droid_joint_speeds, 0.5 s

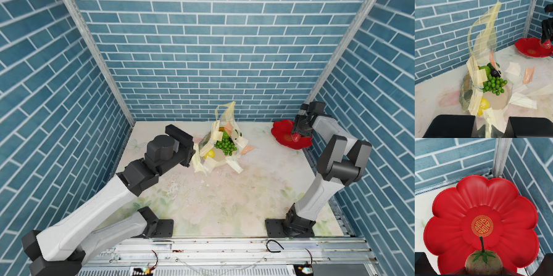R joints -18 109 89 -31 3 2, 449 -457 128, 58 -24 -78, -36 -93 2, 44. L joints -42 48 52 -25 -6 -2, 230 116 268, 76 -55 -36, -59 -81 -1, 6. Camera -125 66 787, 64 -1 -77, 0 -100 1

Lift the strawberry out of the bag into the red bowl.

[-0.03, 0.39, 0.17, 0.22, -0.02, -0.02, 0.68, 0.00, 0.00, 0.00, 0.00, 0.00, 0.00, 1.00]
